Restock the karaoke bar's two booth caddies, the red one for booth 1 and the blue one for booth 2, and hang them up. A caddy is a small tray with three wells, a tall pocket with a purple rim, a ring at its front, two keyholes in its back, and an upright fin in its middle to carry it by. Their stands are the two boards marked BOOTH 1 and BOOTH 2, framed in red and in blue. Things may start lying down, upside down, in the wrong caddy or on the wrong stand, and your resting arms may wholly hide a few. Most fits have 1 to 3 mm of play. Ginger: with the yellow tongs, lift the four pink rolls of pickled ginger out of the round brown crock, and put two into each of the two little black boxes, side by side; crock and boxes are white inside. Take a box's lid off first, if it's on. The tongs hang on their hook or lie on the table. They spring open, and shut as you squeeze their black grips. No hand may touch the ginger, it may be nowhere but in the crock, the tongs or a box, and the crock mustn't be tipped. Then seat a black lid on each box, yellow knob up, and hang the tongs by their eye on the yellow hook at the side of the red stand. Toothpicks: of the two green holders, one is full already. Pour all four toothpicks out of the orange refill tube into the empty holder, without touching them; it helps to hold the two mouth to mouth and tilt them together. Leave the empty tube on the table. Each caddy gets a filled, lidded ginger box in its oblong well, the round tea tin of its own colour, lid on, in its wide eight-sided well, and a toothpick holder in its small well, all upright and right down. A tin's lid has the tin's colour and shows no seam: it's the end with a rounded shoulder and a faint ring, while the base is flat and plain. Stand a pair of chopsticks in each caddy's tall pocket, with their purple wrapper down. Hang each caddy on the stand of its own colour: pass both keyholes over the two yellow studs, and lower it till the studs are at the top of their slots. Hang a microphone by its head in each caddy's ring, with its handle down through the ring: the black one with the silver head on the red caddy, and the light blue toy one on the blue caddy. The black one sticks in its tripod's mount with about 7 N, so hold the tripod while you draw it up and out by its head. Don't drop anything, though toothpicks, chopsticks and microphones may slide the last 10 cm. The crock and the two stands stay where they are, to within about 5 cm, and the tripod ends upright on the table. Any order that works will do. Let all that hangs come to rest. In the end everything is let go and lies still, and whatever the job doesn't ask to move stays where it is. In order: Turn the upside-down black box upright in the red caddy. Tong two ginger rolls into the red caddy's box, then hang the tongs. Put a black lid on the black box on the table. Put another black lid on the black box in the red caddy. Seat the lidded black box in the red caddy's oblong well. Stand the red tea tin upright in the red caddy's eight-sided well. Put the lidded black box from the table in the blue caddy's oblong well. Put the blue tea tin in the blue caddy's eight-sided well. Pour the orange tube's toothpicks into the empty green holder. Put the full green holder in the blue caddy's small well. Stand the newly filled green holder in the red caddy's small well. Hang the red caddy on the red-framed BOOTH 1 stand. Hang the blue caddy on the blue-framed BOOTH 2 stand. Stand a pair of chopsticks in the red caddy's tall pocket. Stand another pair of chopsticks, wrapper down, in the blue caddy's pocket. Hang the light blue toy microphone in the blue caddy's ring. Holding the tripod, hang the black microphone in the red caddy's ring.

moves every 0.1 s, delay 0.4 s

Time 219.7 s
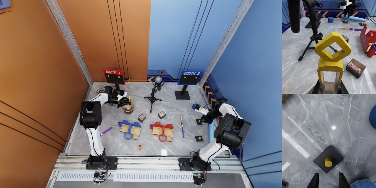C551 R620713354483597517569500572031 L479695384595530506506500400023

L500460496
L500457497
L500459496
L500463495
L500465495
L503463502500499499500
L506460508503498499500
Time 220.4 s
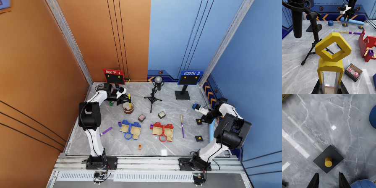C551 R620713354483597517569500572031 L479685385595530506507500400023

L519465508505496499500
L531471506507496499500
L541480505507491498500
L545486509507486497500
L531489514506485497500
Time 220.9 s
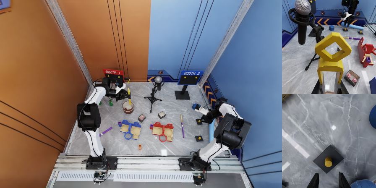C551 R620713354483597517569500572031 L480673386595530508508500400023

L528489514506482496500
L528491510506480496500
L532496503504479496500
L538494501505479496500
L538493503505477496500
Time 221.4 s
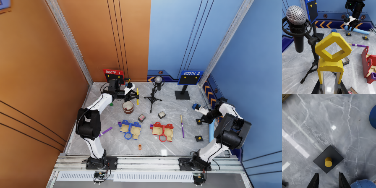C551 R620713354483597517569500572031 L496671384594530515516501401023

L534493504505476496500
L533492503506478496500
L532491501506480496500
L532490500506482496500
L523488502506485495500
